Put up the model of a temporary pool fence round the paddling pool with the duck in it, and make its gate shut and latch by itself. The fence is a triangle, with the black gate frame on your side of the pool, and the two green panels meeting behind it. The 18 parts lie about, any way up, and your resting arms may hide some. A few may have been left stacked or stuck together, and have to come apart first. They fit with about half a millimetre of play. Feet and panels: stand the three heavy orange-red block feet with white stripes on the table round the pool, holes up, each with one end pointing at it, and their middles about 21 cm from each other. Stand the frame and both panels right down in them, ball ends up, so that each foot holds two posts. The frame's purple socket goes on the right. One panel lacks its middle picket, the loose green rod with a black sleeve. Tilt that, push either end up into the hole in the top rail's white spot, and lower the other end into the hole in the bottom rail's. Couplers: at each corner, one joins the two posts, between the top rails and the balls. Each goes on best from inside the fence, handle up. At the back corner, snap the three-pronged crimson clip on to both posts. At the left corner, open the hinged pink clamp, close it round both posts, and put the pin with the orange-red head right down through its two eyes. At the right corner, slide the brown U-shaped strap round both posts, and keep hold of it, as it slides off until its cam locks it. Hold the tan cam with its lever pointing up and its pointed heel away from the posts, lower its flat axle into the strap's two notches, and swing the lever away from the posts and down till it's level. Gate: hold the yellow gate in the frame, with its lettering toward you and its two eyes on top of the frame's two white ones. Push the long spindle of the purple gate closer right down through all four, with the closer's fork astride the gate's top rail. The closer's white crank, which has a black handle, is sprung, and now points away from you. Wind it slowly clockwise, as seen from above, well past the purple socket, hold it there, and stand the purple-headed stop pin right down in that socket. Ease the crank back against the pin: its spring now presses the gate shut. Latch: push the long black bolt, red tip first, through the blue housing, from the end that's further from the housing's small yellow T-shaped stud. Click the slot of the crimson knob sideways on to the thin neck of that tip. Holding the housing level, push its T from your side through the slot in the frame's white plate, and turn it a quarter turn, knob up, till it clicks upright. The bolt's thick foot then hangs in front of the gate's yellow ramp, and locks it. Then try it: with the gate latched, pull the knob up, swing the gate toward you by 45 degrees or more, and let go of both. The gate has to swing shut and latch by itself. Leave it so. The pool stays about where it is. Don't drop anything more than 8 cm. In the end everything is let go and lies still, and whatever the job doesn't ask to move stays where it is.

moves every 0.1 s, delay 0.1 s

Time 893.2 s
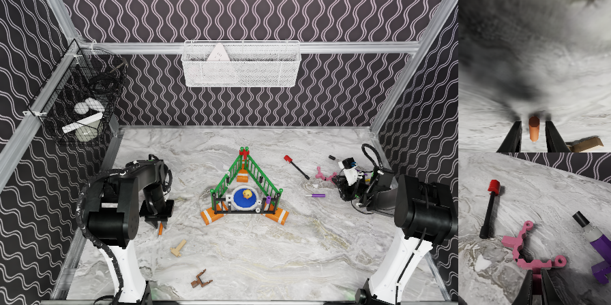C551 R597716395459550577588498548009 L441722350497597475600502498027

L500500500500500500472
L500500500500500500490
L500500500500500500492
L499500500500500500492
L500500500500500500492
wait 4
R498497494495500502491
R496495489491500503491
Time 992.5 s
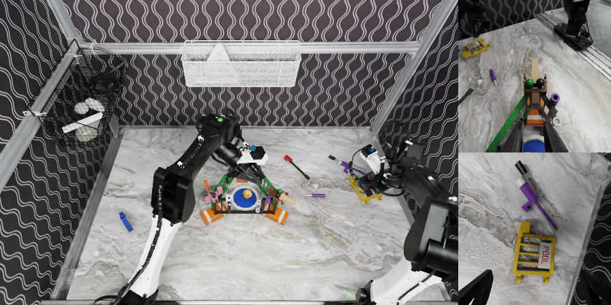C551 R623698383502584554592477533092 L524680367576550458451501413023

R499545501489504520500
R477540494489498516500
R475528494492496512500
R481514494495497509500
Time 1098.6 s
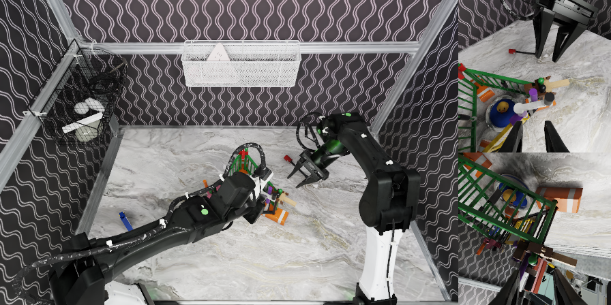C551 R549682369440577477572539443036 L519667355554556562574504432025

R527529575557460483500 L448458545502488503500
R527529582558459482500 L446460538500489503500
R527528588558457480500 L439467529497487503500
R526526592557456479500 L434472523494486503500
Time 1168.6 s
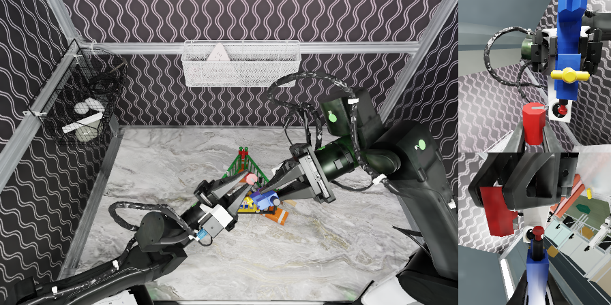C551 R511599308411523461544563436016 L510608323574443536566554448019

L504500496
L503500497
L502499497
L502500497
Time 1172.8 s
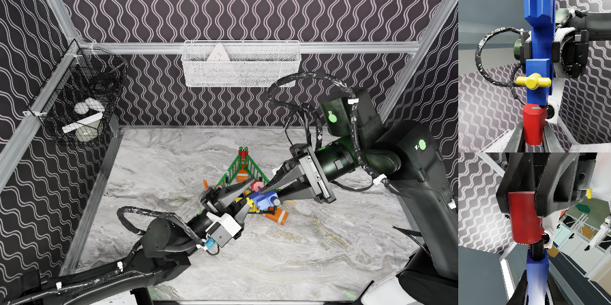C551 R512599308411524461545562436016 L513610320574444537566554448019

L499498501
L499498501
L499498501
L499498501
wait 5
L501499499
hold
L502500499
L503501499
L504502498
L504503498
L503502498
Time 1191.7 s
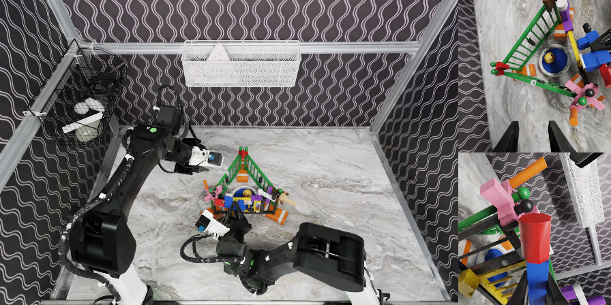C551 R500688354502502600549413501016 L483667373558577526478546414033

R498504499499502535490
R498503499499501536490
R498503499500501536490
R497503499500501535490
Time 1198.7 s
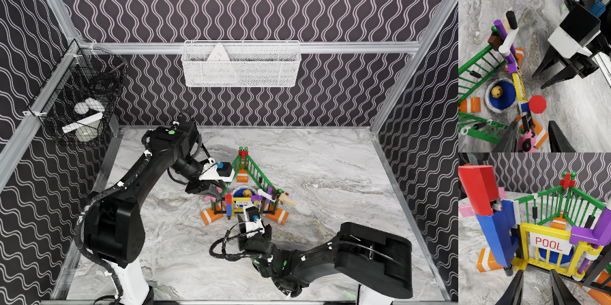C551 R508699351469526591595501532028 L493674353568571484473504404033

R495514522499500499500 L503501496495500499500
R493507514 L501501497497500499500
R494504507
R496505503
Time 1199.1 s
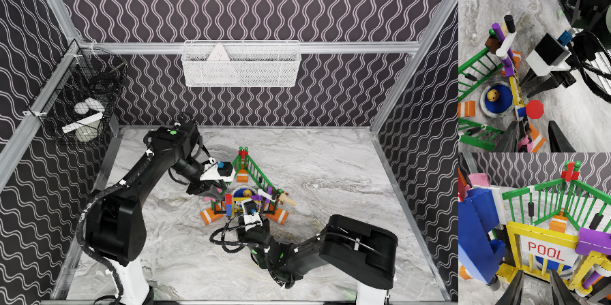C551 R508701356470527592595500531028 L494674352569570481473500404033

R497506502
R497506502
R497506501
R498505501
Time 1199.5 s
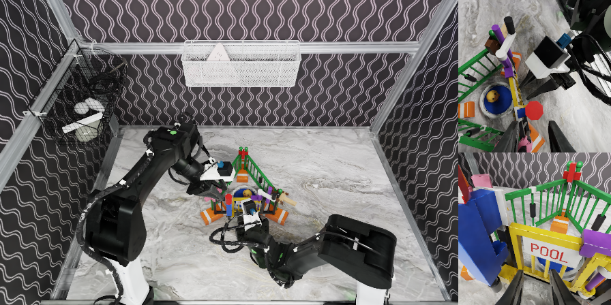C551 R507702356469527591595500532028 L494674352569570481473500404033

R499502501
hold
hold
hold
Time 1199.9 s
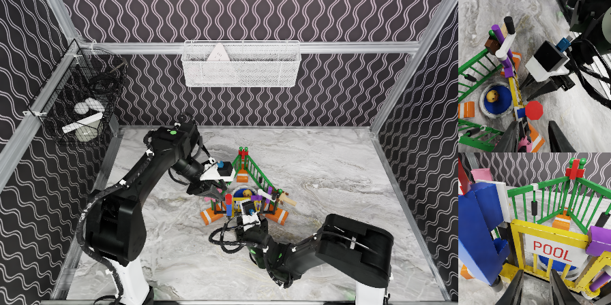C551 R507702356469527591595500532028 L494674352569570481473500404033

hold
hold
R499501502500500500483 L504503501501499500500
R497501504500500500483 L509506502
R496502505500500500491 L512509502
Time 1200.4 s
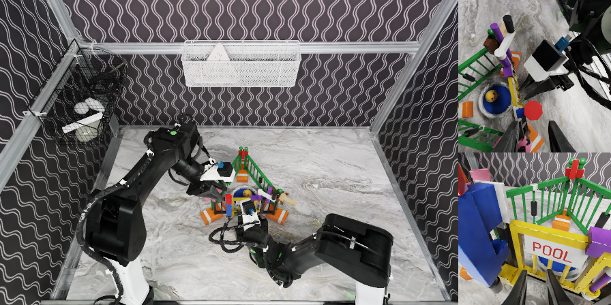C551 R507703356469527591595500532016 L494675351569570480473499404033

R495501506 L514508502503499500500
R497501504 L510505502503499500500
R498501504 L508503502503499500500
R499501503 L506501502504499500500
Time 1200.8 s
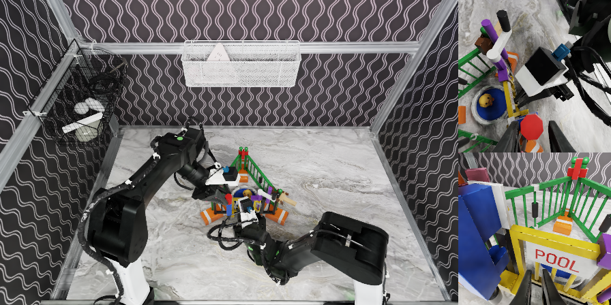C551 R506703358469527591595500532012 L498679350569570479473497404033

R498501504 L506502500503500500500
R498501503 L506501499
R498501505 L504498501504500500500
R498502506 L503496502504500500500
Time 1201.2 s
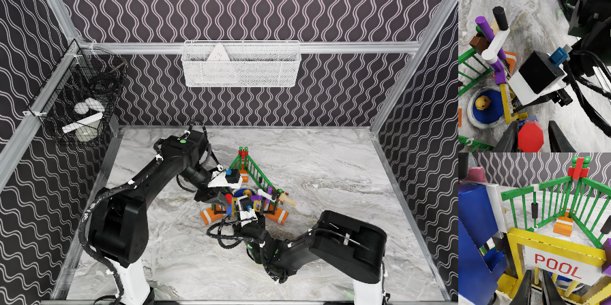C551 R505703360469527591595500532012 L499681349569570478473496404033

R498501505 L502495502504499500500
R499501502 L501494502504499500500
L501494502504500500500
L501494502504500500500
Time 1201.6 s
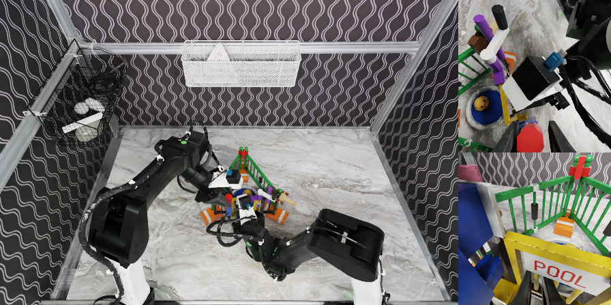C551 R505704361469527591595500532012 L499681349569569478474496404033

L501494502504500500500
L500496503503500500500
L500498503
L499500502
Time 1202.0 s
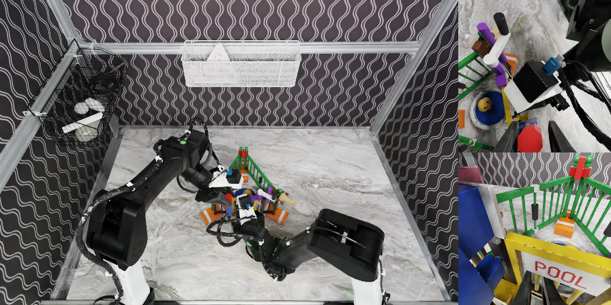C551 R505704361469527591595500532012 L500679349569570480473499404033

L500500502
hold
hold
hold
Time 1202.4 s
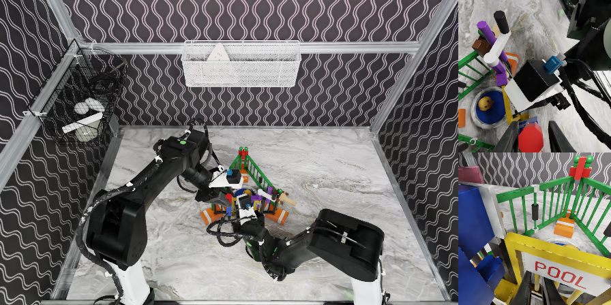C551 R505704361469527591595500532012 L499680349569570480473499404033

hold
R500501500500501500495 L500499501500500500495
R500500500500501500495 L500500501500500500495
R500500500500501500495 L500501500500500500495
R500499500500501500495 L500501500500500500495
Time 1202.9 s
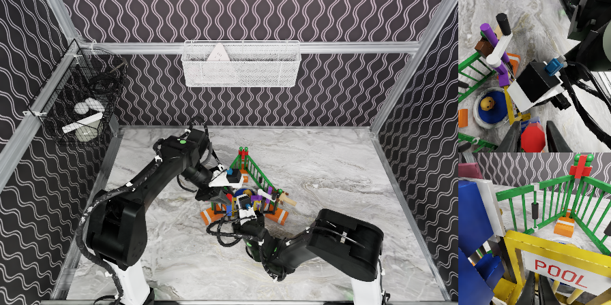C551 R505704361469527591595500532004 L500679350569570481473500404028

L499501500500500500495
L499502499500500500495
L499502499500500500495
R501499501500501500508 L499501499500500500495
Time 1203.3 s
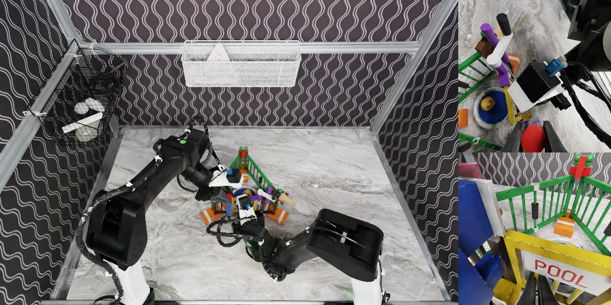C551 R505704361469527591595500532004 L500679350569570481473500404021

L499501499499500500495
L499502499499500500495
L499502499499500500495
L500502499499500500508
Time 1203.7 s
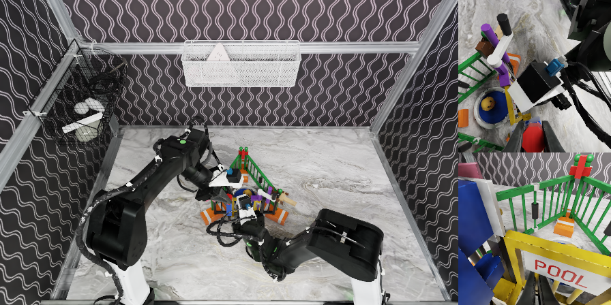C551 R505704361469527591595500532004 L500679350569570481473500404020

L500501498
hold
hold
hold
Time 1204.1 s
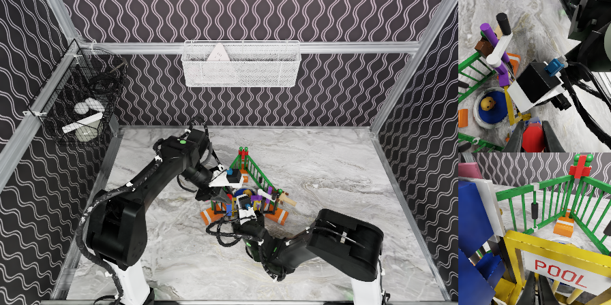C551 R505704361470528591595500531004 L500679350569570481473500404020

hold
L499498498
L499495498499500501500
L500492499
L500489499
R499498500 L500489500
R498498499500498501500 L499492500
R497498498500497501500 L499494500
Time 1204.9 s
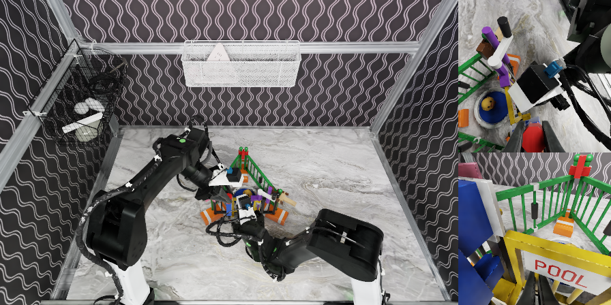C551 R505704361470528591595500531004 L500678350569570481473500404020

R497497496500495501500 L500495500
R496497494500492501500 L500495500
R497497492500490501500 L500495500
R497497490501489501500 L500496500500500500500
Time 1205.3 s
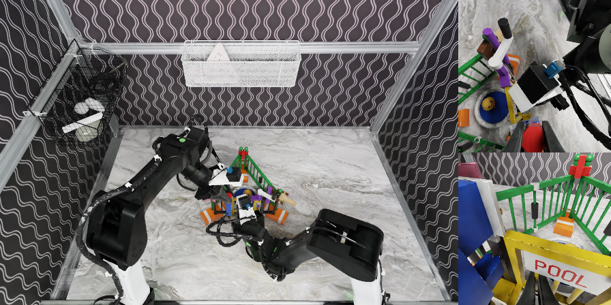C551 R505704361469528591595500532004 L500677350569570481473500404020

R497497489501488501500 L500499501
R499498489501489501500 L500503500
R501499489500490501500 L500505500
R501499490500492500500 L500505500
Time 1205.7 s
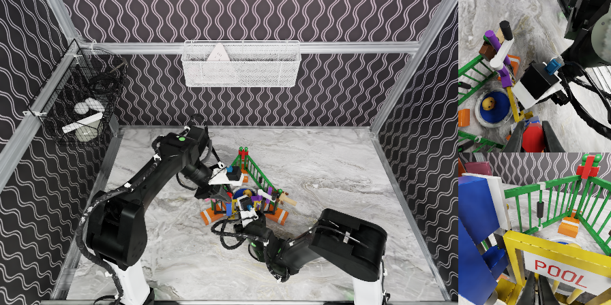C551 R505704359462528588592500539004 L500676350569570481474500404020

R501499492500494500500 L500505500
R501499493500496500500 L500505501
R501499494500497501500 L500505501
R501499494500497501500 L500504501
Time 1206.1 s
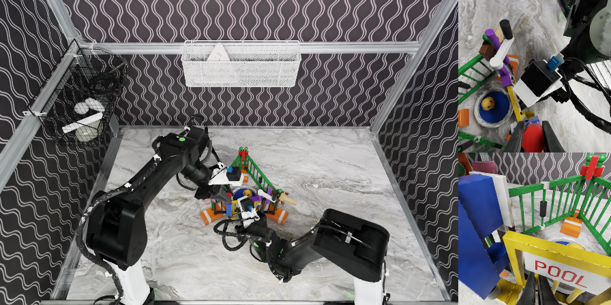C551 R505704359460528587591500542004 L500677350569570481474499404020

R501499495500497501500 L500503501
R501499496
R501499497
hold
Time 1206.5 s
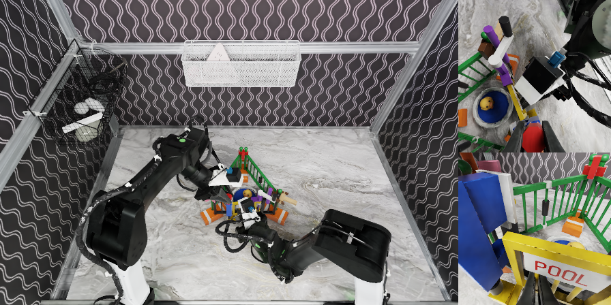C551 R505704358458528586590500544004 L499678349569570480474499404020

hold
hold
hold
R499498496501496501500 L501499501500500500520
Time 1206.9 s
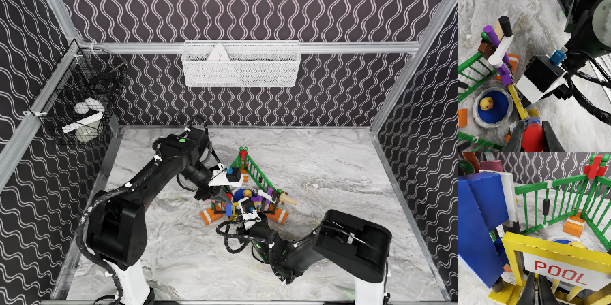C551 R505704357457528586589500545004 L499678349569570480474499404020

R497497492503492502500 L501499500500500500520
R497497490502490502500 L499500496498501501511
R496497490502489501500 L497500492497501501500
R496497490501489501500 L490492494496501501500
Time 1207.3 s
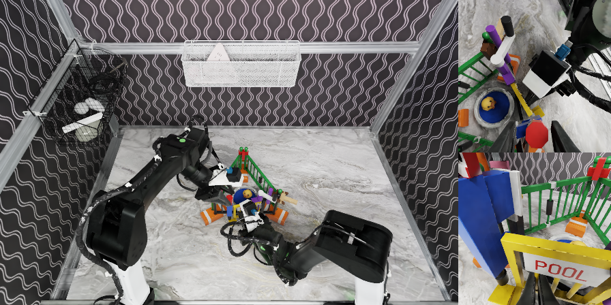C551 R505704355451526583586500551004 L500678350569570481474499404039

R497497490501489501500 L484485497497500501500
R497497490501489501500 L482477499
R497497490501488501500 L480473502
R497497491501488501500 L481474504499500500500
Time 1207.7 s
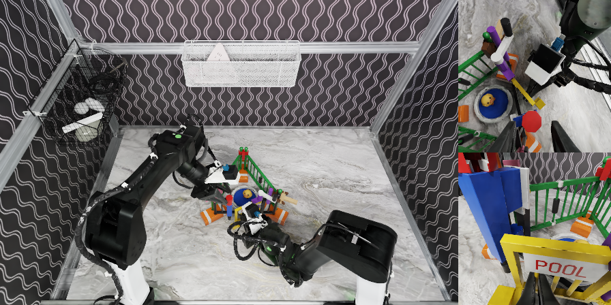C551 R506704352444526579582500558004 L496672350569570481474499403039

R497498491501489501500 L483478505499501500500
R496498492501491501500 L487486504499501500500
R497498492501490501500 L492494501
R497498491501489500500 L496499497497501501500
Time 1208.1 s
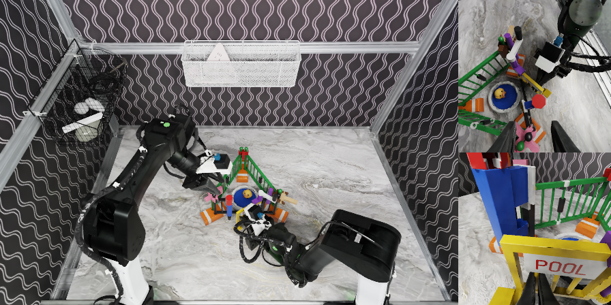C551 R507704351439526575578500563004 L492666353569570483474502403039

R498498490501488500500 L497500498497501500500
R499498490501488500500 L498500499
R499498489501487501500
R499498489501487501500
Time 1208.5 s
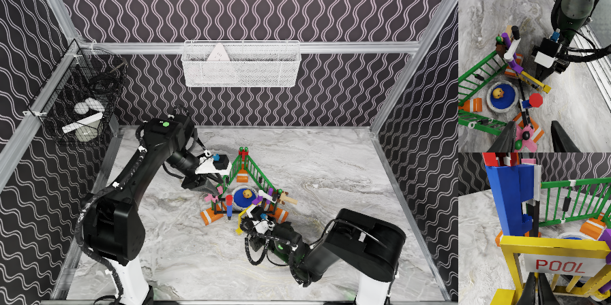C551 R508704349433526570572500569004 L492666352569570482473502404039

R499498489501487501500
R499499489500487500500
R501499492500489500500
R502499494500491500500
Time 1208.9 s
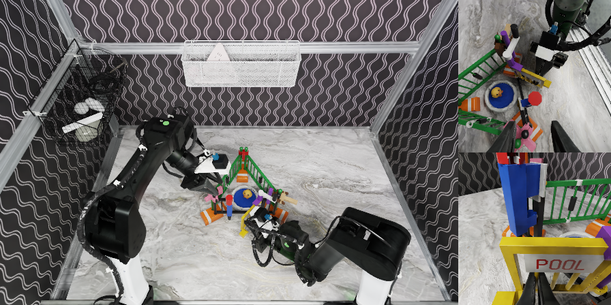C551 R510704347427526563565501576004 L491667352568570481473500404039

R502500496501493500500
R500500497501495500500
R499500498501496500500
R498500498501497500500
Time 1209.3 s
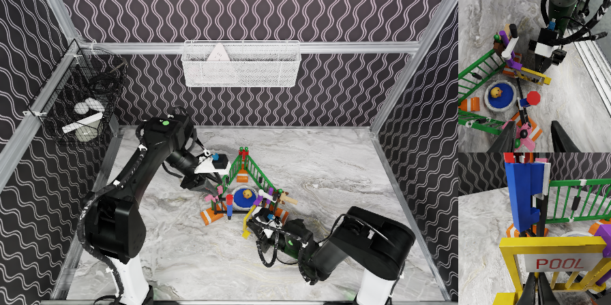C551 R511704347424526560562501578004 L491667352568570481473500404039

R498500498
R498500499
R498500499
R500500498501498500514
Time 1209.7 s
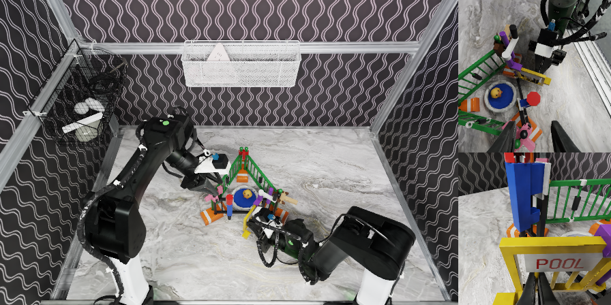C551 R511704347424526560562501579004 L491666352569570481473500404039

R501499498501498500509
R500499498
R498499499
R497498499
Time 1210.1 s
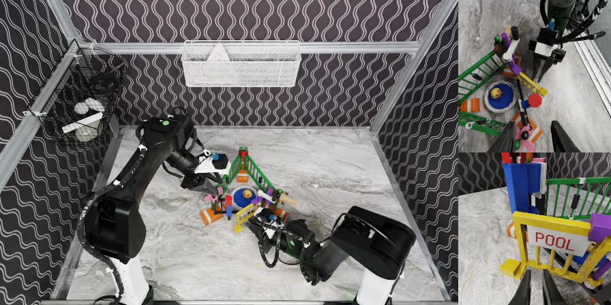C551 R512704346424526559561501579013 L491666352569570481473500404039

R497498499
R498499499
R498499499
R498499500
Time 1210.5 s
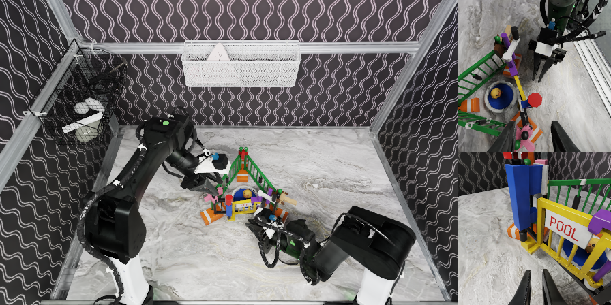C551 R512704346423525559561500579013 L491666352569570481473500404039

R498499500
hold
hold
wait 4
R507502495497500497500
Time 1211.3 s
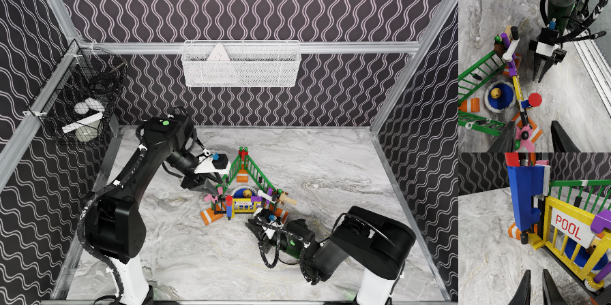C551 R511703346423525559560500580013 L491666352569570481473500404039

R515506488494500494500
R519494485497500497500
R520487485499501499500
R515495490
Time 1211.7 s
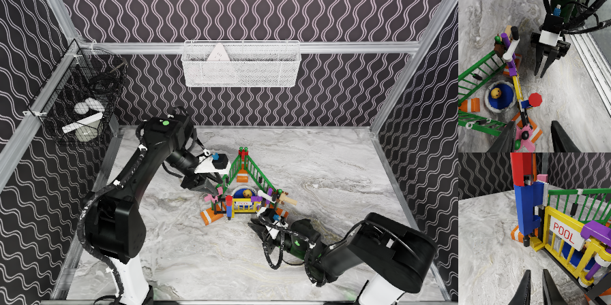C551 R515697343422523559560500580013 L491666352569570481473500404039

R509503494
R506515497496500496500
R506519497495500495500
R506516497496500496500
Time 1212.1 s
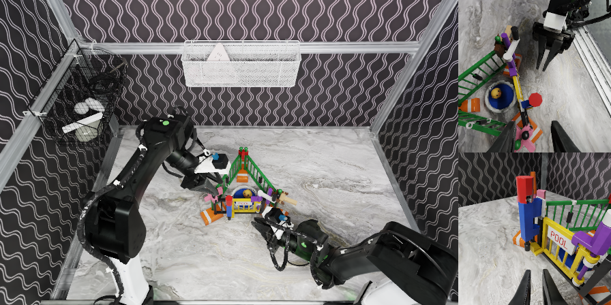C551 R516694343422521559561500580013 L491666352569570481473500404039

R505516496496500496500
R504514497497500497500
R502510498498500498500
R501505500
